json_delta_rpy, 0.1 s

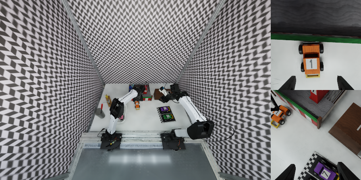R 333 -214 217, 43 37 -82, 65 -76 -1, 63. L 367 38 110, 19 -4 -98, 7 -100 5, 64. Camera -112 59 896, 63 1 -77, 0 -100 -1

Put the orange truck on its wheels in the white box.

{"left": {"position": {"x": -0.4, "y": 0.0, "z": -0.1}}}
